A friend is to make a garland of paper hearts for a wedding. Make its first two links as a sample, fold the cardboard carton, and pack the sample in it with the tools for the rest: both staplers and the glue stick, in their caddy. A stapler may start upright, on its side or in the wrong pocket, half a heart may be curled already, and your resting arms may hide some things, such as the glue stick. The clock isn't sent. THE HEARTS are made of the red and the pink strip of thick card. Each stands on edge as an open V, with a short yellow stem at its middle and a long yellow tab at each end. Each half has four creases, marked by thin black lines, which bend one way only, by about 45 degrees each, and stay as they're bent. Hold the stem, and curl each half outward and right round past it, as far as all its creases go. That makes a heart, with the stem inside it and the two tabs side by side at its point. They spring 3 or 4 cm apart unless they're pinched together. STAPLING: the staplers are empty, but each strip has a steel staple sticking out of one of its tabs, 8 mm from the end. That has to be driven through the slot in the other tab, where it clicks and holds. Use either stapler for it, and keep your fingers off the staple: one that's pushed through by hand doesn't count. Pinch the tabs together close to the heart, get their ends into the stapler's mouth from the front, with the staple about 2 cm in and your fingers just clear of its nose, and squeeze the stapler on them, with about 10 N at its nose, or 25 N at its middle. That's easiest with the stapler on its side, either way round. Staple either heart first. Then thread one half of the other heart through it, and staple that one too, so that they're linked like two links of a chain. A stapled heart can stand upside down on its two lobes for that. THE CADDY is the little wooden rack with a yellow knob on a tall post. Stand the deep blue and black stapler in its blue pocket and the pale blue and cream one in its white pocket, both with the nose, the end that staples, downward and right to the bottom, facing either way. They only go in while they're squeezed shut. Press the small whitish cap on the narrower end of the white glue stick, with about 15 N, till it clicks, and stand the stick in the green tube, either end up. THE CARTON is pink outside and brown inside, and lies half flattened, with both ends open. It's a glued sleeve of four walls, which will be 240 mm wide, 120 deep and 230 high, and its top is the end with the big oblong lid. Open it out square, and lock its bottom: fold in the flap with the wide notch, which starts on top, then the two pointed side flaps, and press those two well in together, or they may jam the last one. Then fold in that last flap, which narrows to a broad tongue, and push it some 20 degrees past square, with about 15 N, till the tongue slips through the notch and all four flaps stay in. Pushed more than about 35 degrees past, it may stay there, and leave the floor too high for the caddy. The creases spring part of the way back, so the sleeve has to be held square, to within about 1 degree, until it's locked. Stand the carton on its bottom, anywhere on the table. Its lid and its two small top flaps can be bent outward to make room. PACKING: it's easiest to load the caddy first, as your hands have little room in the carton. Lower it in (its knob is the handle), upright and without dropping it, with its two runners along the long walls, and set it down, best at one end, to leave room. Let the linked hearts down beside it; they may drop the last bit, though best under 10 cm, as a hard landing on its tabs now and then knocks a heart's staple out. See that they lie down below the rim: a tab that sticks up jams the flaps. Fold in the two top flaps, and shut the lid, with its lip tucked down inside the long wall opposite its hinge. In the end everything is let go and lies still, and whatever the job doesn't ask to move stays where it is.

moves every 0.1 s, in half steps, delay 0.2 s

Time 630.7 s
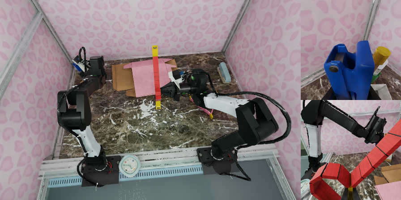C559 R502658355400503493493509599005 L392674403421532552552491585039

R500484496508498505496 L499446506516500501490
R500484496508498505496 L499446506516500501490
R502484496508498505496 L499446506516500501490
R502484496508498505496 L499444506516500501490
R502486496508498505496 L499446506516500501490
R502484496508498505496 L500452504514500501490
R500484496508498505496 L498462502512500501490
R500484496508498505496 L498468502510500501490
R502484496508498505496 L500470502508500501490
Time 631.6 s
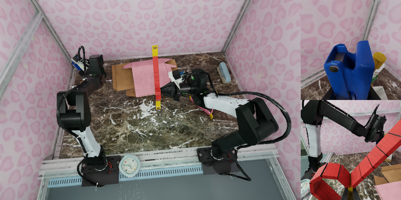C559 R502658355400503493493509599005 L392671403421530553552488585039

R502484496508498505496 L500470502508500501490
R502484496508498505496 L500470502508500501490
R500484496508498505496 L500470502508500501490
R500484496508498505496 L500470502508500501490
R500486496508498505496 L500470502508500501490
R502486496508498505496 L500472502508500501490
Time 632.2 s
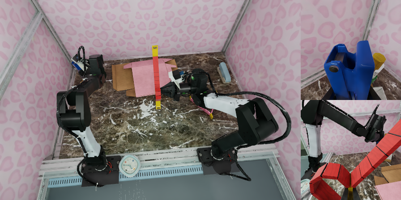C559 R502658355400503493493508599005 L392671403421530553552487584039

R502486496508498505496 L500480502
R502488496506498503496 L500490500
R502488496506498503496
R502488496506498503496
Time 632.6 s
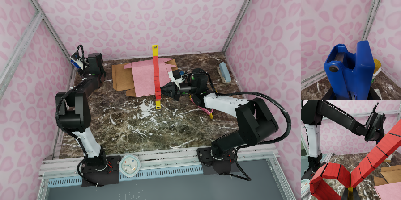C559 R502658355400502493493507599005 L392667403421528554552485584039

R502488496506498503496
R502488496506498503496
R502488496506498503496
R500488496506498503496
R500490496506498503496
R502490496
R502490496
R502484496508498505496
R505474492513496507496
R507468491517496508496
R507472493515498507496
R506476495513498507496
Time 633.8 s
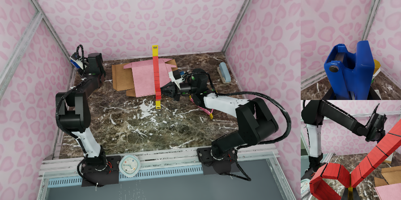C559 R502657354400502491492506599005 L392667404421528554552484584039

R504480496512498505496
R504486498508500505496
R504486498508500503496
R504488500508500503496
